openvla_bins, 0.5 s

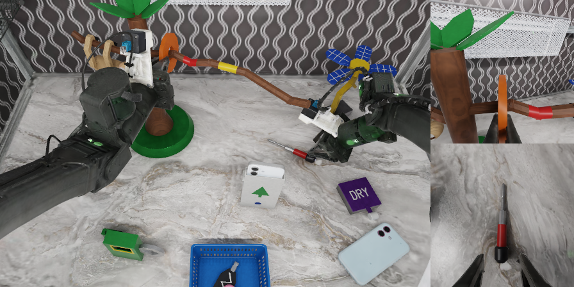R 242 6 792, -49 25 84, 50 -71 50, 41. L -101 -157 630, 30 -76 58, 95 21 -22, 8. Camera 714, 1 -57 -82

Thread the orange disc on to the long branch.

128 128 128 128 128 128 109 123 128 132 126 125 126 0
